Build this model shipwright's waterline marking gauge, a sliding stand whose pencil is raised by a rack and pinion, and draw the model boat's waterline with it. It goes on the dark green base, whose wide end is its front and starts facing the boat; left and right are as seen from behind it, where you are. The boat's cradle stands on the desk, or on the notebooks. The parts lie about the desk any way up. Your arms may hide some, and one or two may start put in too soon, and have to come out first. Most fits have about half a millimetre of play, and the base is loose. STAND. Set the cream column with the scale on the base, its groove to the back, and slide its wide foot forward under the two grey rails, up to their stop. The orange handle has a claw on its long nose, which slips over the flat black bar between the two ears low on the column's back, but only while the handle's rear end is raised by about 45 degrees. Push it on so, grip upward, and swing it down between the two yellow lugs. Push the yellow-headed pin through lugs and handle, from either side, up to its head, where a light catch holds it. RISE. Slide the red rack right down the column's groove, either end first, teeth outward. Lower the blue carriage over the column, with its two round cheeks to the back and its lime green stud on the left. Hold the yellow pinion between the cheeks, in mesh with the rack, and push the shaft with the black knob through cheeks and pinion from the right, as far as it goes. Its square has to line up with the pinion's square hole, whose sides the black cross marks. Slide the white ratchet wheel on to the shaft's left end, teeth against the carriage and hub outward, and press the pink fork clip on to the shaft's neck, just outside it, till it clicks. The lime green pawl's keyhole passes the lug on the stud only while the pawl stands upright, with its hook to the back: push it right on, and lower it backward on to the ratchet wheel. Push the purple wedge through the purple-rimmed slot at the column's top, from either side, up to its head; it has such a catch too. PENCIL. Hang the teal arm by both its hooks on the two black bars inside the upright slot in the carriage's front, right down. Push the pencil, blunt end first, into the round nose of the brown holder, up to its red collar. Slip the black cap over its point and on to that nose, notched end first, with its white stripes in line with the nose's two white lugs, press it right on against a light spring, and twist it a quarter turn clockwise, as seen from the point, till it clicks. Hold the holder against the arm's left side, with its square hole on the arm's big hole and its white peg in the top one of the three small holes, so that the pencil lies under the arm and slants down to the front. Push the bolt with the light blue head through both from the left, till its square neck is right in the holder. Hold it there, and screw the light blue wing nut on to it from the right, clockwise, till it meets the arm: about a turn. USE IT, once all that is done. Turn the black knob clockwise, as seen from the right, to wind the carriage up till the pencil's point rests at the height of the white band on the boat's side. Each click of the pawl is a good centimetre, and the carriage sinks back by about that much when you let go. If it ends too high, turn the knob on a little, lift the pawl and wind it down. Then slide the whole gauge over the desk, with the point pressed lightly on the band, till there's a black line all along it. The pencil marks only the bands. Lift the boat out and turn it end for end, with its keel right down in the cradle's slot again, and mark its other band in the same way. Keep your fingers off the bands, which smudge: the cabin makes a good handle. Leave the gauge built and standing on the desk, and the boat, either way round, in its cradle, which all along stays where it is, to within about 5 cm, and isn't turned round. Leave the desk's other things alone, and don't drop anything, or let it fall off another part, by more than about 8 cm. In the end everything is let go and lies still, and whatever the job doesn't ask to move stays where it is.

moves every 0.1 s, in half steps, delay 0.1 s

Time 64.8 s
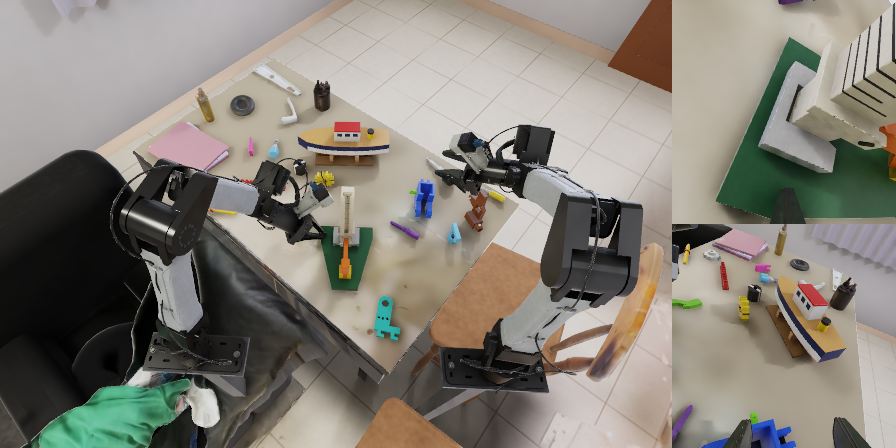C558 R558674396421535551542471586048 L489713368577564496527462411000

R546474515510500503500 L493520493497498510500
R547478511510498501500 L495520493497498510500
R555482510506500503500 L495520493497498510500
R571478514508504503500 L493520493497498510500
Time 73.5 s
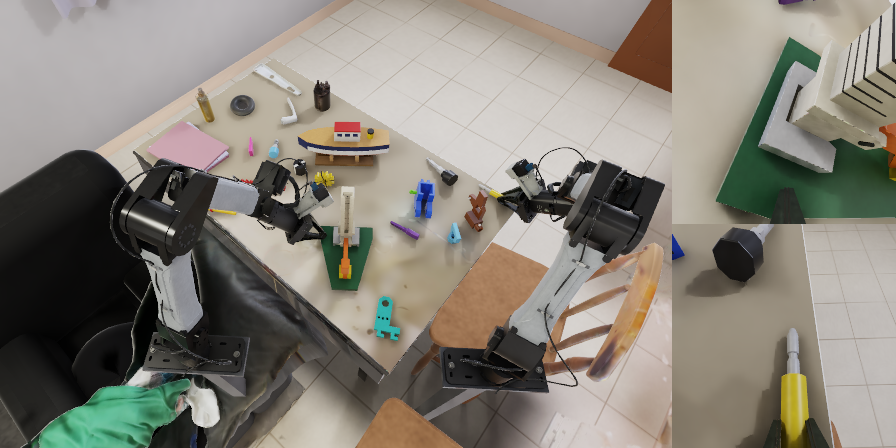C558 R604715399441560554567499574015 L489713368577564496526462411000

R496440499 L497438508506500497500
R484408500508494499490 L485410508519500493540
R473382504519492497490 L477386519538502485540
R461382505525488497490 L475376519551504481540
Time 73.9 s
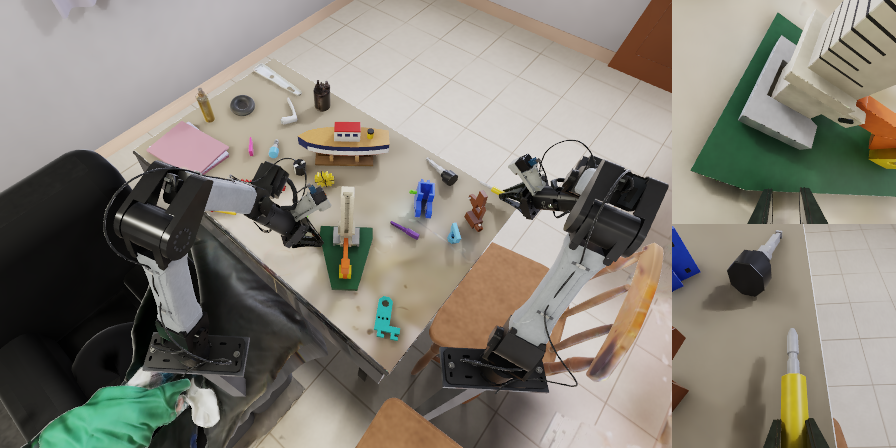C558 R603705398440559554567500574015 L486709363574567494528460413039

R450396499524484501490 L473384517553506479519
R445412492520484503490 L475398507551508481509
R443420486520484503490 L475408503549508483500
R440420482520484503490 L478410499551508483500
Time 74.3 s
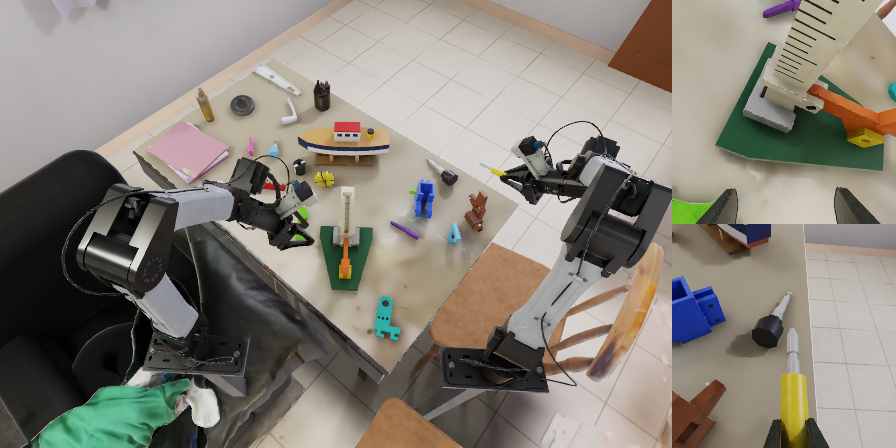C558 R596689399437552557562489578015 L479700362577564505526476406057

R437424475518484504490 L478410499551508481500
R430436468515482506490 L489418492551512481500
R427446462513480506490 L498424484553516481500
R433460462509482505490 L507430481547518484500
